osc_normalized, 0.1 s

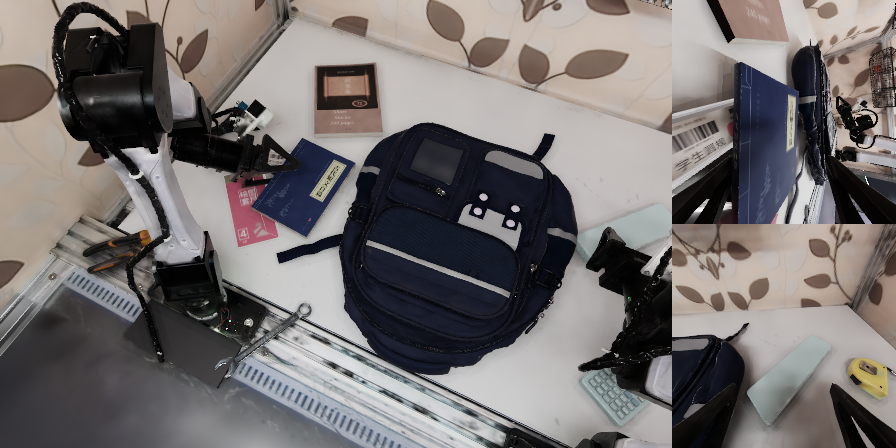R 360 -297 94, 96 5 -28, 3 -100 -8, 93. L 271 303 51, 40 -80 -44, -11 -52 85, 92. Camera -122 2 706, 44 22 -87, 43 -90 0

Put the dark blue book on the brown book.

[0.000, 0.000, 0.000, 0.000, 0.000, 0.000, -1.00, 0.000, 0.000, 0.000, 0.005, -0.003, -0.001, -0.98]
